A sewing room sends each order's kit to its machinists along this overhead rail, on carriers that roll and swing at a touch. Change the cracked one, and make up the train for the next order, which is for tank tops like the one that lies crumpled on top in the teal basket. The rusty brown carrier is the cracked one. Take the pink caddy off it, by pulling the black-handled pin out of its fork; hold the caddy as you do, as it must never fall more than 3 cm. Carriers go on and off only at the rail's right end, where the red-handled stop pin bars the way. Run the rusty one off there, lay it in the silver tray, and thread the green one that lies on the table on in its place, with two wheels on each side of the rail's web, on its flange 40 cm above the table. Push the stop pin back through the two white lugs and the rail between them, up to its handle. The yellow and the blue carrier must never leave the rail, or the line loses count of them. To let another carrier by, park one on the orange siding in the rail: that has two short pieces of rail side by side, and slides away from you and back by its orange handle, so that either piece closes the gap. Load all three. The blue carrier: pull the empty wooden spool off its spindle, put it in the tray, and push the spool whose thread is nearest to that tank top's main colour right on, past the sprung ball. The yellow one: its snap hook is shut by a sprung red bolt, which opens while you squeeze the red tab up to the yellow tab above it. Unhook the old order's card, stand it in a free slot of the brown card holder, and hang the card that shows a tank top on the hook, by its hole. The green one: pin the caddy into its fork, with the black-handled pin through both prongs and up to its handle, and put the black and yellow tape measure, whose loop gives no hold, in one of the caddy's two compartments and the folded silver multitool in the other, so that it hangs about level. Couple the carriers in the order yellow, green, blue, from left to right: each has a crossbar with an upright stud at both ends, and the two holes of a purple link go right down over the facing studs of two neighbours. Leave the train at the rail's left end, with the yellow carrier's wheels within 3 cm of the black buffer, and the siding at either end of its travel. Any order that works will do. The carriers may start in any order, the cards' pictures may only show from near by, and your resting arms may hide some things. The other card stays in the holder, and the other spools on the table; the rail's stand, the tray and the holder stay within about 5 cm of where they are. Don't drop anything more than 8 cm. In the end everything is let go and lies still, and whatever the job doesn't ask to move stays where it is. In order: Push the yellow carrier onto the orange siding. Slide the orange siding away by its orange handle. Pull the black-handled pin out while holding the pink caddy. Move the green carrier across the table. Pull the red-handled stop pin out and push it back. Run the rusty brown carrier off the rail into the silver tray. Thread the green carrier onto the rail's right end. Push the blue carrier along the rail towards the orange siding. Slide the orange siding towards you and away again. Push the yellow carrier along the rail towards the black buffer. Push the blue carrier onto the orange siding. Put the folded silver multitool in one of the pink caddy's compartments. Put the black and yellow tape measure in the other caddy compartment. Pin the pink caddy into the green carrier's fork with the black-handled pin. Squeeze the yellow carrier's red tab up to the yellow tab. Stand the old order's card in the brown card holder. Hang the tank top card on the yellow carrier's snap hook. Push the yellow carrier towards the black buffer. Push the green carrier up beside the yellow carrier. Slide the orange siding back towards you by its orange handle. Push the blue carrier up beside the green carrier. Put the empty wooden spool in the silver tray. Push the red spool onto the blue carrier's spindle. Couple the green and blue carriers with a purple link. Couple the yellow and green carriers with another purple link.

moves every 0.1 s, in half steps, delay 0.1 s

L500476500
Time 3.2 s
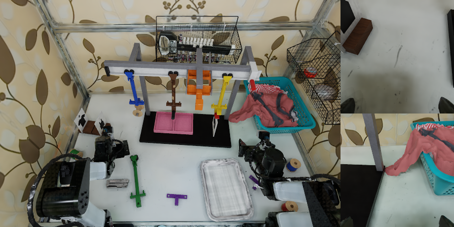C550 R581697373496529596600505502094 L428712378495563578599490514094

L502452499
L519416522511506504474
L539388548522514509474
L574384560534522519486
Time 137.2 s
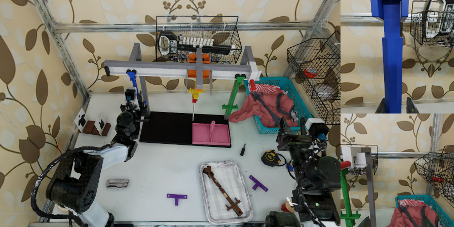C550 R590630353505482598600501495055 L464649404506485599600498493020

L579502497
L572502498
L571502499500494500500
L570502497
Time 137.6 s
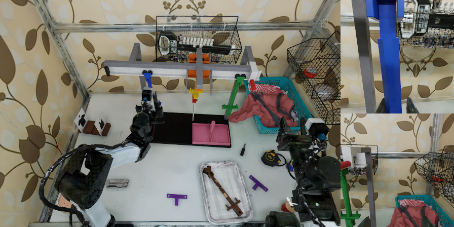C550 R590630353505482598600501495055 L479649402508485599600497492020

L572502498
L572504498
L572504498
L572506498499494503500
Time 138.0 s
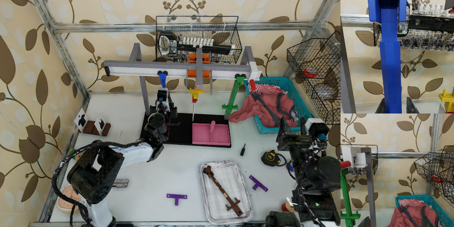C550 R590630353505482598600501495055 L492649402507484598600496492020

L574506497497496504500
L577508498497496504500
L577512498495496504500
L578516500495496507500
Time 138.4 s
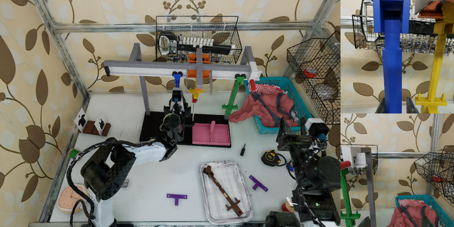C550 R590630353505482598600501495055 L505647400506482598600494493020

L580520499495496507500
L580522499493496508500
L581524498494496510500
L581524498494496510500
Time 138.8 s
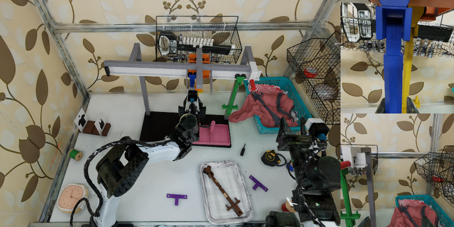C550 R590630353505482598600501495055 L519646399505482598600493493020

L582526500494498510500
L582526500494498510500
L576526501495498512500
L569528500493498512500
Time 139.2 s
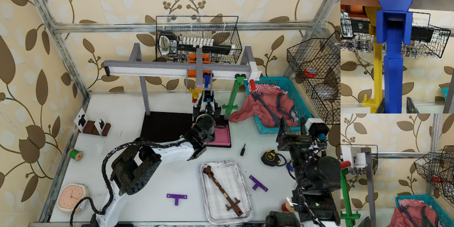C550 R590630353505482598600501495055 L532646399505482598599492493020

L547530501493498512500
L530530503493498512500
L516530506495498512500
L511528508495498512500
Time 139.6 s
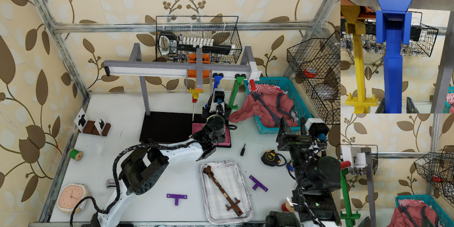C550 R590630353505482598600501495055 L537646398504483598600493494020

L510528506496500511540
L510526506495500509540
L506526499495500509530
L505526491495500509509
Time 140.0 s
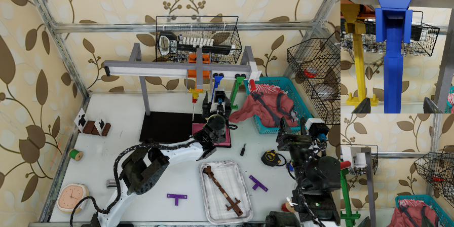C550 R590630353505482598600501495055 L538646398504483599600493495063

L503526479497500508505
L501526470497502508500
L498520474496502506500
L497502484
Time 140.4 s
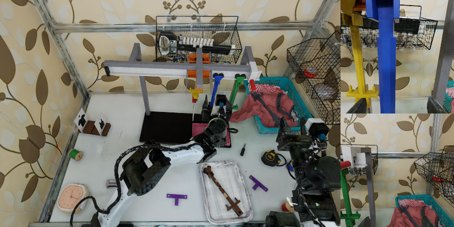C550 R590630353505482598600501495055 L539651395505486599600498495068

L492486493
L490482494
L491482495
L491482495
L491484495
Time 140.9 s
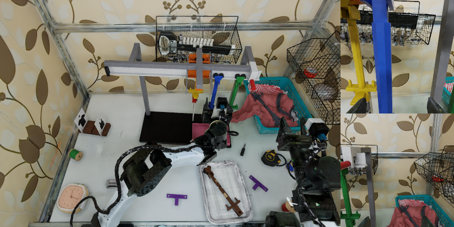C550 R590630353505482598600501495055 L539652395505486599600498495068

L491484495
L495486498
L497494499
hold
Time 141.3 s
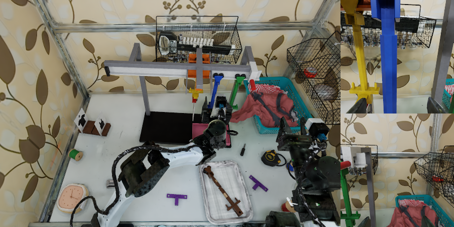C550 R590630353505482598600501495055 L538649394505486599600497495068

hold
hold
L501502488
L500502478
L499502456
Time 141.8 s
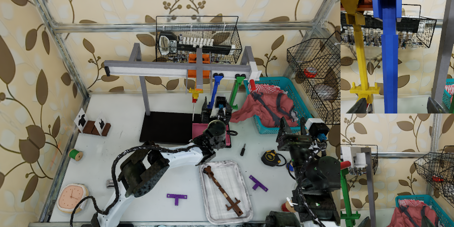C550 R590630353505482598600501495055 L537651393505486599600498495068

L497494439
L498488428
L498484428
L495488453
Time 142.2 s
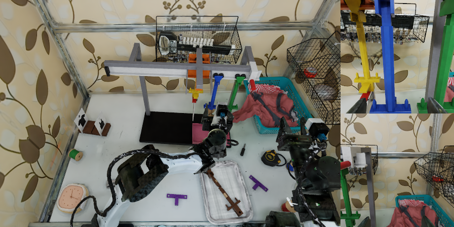C550 R590630353505482598600501495055 L538651383507486599600499493068

L494492478
L492496497
L492500502
L495500503
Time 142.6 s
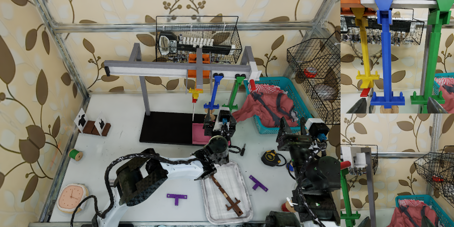C550 R590630353505482598600501495055 L539650379507485599600497493068

L496502502
hold
hold
hold
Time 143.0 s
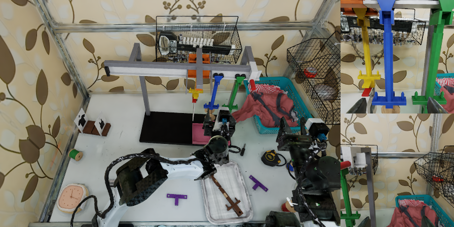C550 R590630353505482598600501495055 L538650379506485599600497494068

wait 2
L487500511
L475500521499502498500
L481500534
L493494541500504500500
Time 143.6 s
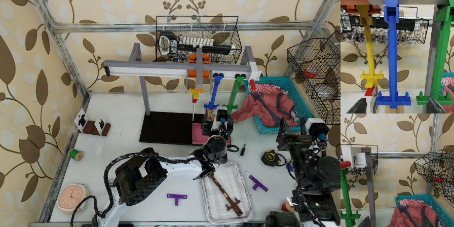C550 R590630353505482598600501495055 L535650382504486599600498496068

L510492539500506500500
L520492537500508500500
L523500538500508500500
L525514541499508503500
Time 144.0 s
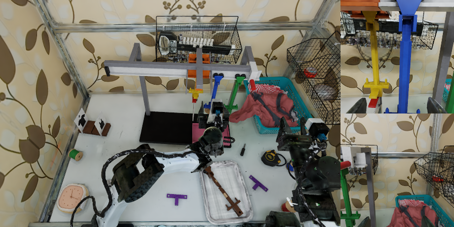C550 R590630353505482598600501495055 L533646387503484599600495496068

L526526545495508504500
L529536546495508507500
L530538543495508507500
L529536541495508507500
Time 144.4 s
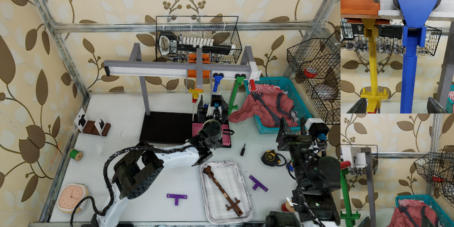C550 R590630353505482598600501495055 L533645393503483599600494496068

L528536540495508507500
L526534536495506507500
L524534526496506506500
L521536516496506506500
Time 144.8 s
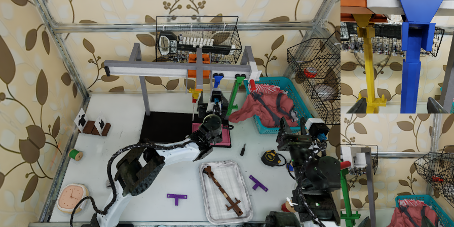C550 R590630353505482598600501495055 L534645398503483599600495496068

L522536509495506507460
L521536507495504504460
L538534504495504504470
L554534501495506504491
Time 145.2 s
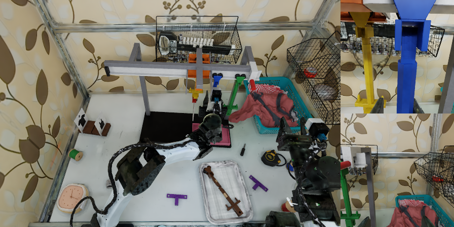C550 R590630353505482598600501495055 L534645398503483599600495496025

L547532500495504504495
L532526498495502504500
L521520497495502504500
L513518498
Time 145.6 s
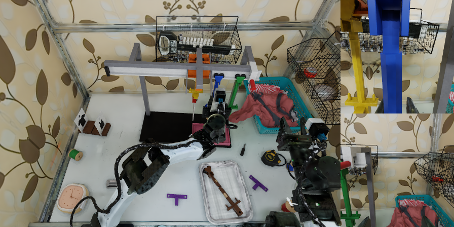C550 R590630353505482598600501495055 L538647399505484599600496495020

L511520499497500504540
L511518499497500504540
L507518492497500504530
L504514485499500503509
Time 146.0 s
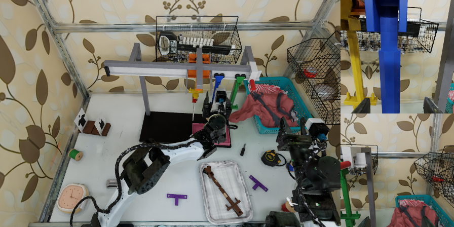C550 R590630353505482598600501495055 L539648399505485599600497495063

L498508474498500501505
L495508467
L491504462
L487486460
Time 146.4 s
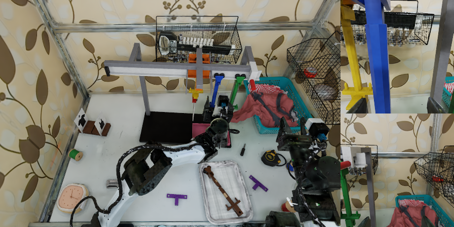C550 R590630353505482598600501495055 L541654395506488599600501494068

L481468447505498493500
L477456434506498490500
L476448423508498489500
L478444422507498488500
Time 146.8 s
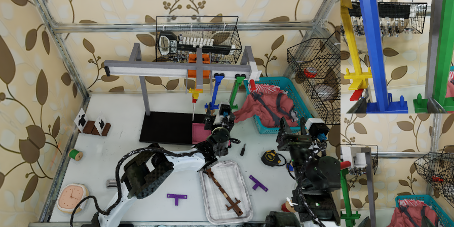C550 R590630353505482598600501495055 L541657387508489599600503493068

L478448446507496488500
L475454472506496490500
L473460491505496491500
L475466494505496493500
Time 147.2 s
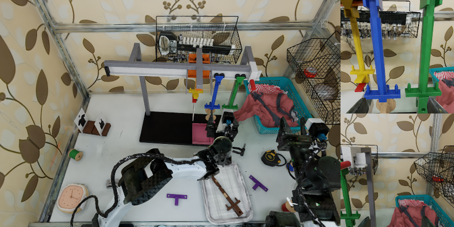C550 R590630353505482598600501495055 L542654380508488599600501492068

L476464496505496493500
L476464496505498493500
L480468496504498494500
L486476498502498495500
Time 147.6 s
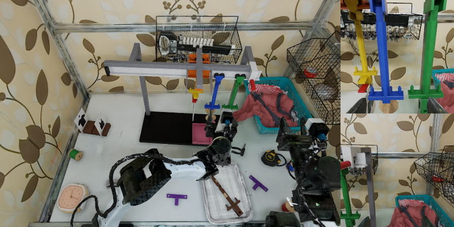C550 R590630353505482598600501495055 L540651379506486599600499493068

L494490501
L499504503
L502510504
L504510503
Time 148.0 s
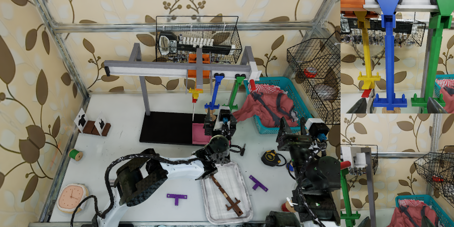C550 R590630353505482598600501495055 L539649379505485599600497494068

L504510503
L503510501
L503510501
L503510501
L503508501
L503508501
L503508501
L503506501
L503504501
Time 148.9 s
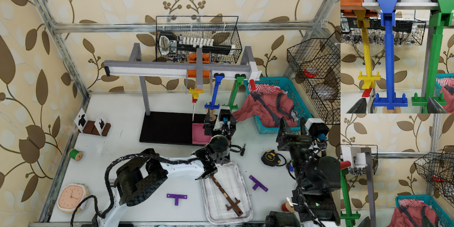C550 R590630353505482598600501495055 L539649379505486599600498494068

L503504501
L503504501
L503504501
hold
R486498503500500500488 L488500497
R469496504500500500488 L471498496
R435492509498500501493 L438492488502498499500
R422488513498508501500 L410466479505496496500
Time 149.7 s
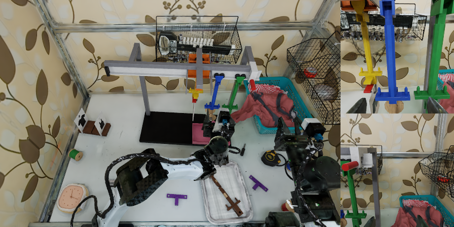C550 R582630353499482598600502502044 L536656379505489599600504495068

R402478519498516501500 L375428467509496487500
R401466521501526502500 L356406459514496482500
R400456519504532503500 L345406455514496482500
R405450520507534505500 L346418457513496485500
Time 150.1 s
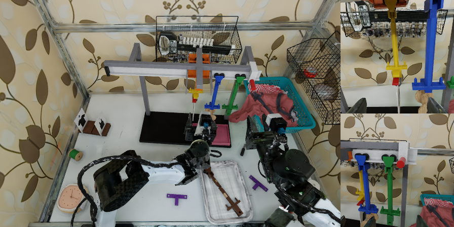C550 R555631357491488599600498509044 L514650374501489599600503499068

R409444515509532509500 L350432457513498489500
R406442512509526514500 L354442455510498493500
R405444511507522514500 L356444456509500496500
R405446511507518514500 L358446456507500497500
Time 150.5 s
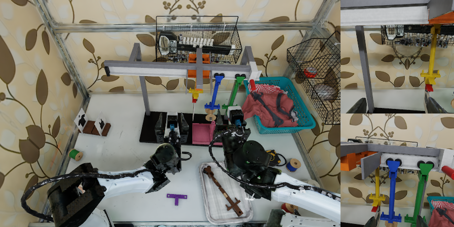C550 R534627361500487599600497500044 L488642368496485599600499504068

R414458511503514510500 L359454457506500499500
R422468509501510506500 L364466459
R444478505500508504500 L370476461501502506500
R460484504501506502500 L374484461497504508500
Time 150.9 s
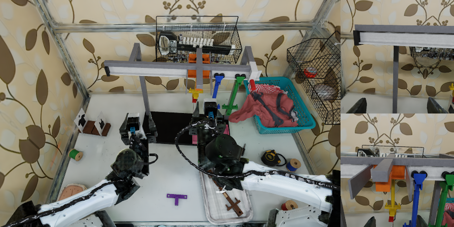C550 R519622363504486599600501496044 L460631361488479597599494510068

R479494502 L381492465495506512500
R491496500 L386500467491510513500
R495498498 L409510473488514512500
R495496498 L435512481486518509500
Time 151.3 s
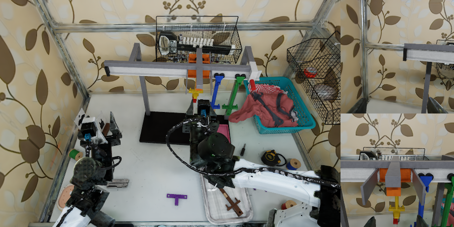C550 R517621364506486599600502494044 L431625352478474594598495521068

R493498499 L473510491487526506500
R493498499 L495494489493528503500
R493500499 L519484489500528500500
R494502501 L531476490504524500500
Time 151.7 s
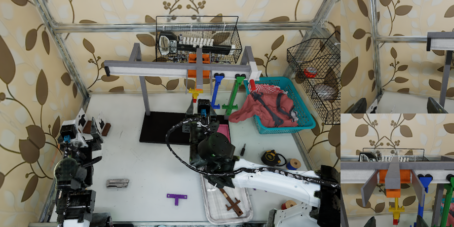C550 R517620363506485599600502494044 L422630352481483597598499519068

R496504502 L531472490507520501500
L521468488510512502500
L515464486512508501500
L513462485512506501500
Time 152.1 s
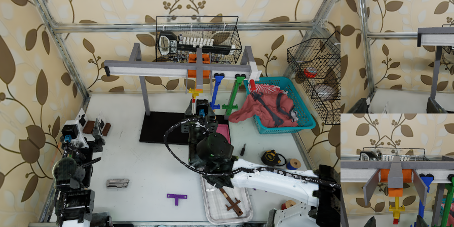C550 R517621363506486599600501494044 L426631352488484598599499512068

L506466486512504501500
L505478491507502501500
L501492497
L500494500
